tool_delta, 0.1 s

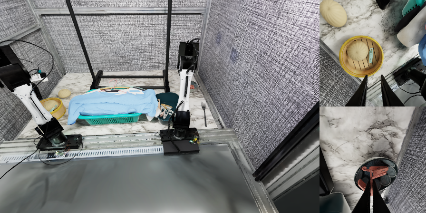R 196 586 936, 18 98 3, 97 -18 16, 3. L -661 512 654, 24 96 14, 86 -14 -49, 26. Camera 669, 0 66 75, 100 0 0

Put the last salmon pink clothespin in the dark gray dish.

R501496510502499500497 L500500500500500500501
